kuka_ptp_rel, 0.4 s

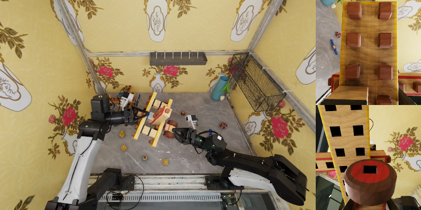R joints 49 63 20 64 -24 84, 166 -8 326, 25 91 33, 34 23 -91, 31. L joints -7 56 71 -42 68 -39, 201 125 408, 22 -96 -18, -37 -25 89, 63. Camera -141 58 882, 65 1 -76, 0 -100 -2

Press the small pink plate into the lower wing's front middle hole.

R: PTP_REL {A1 0.28, A2 -0.23, A3 -0.05, A4 -0.28, A5 0.61, A6 -0.05}
R: GRIP(0.0)
L: PTP_REL {A1 0.05, A2 0.15, A3 0.07, A4 -0.13, A5 -0.09, A6 0.01}
L: GRIP(21.9)
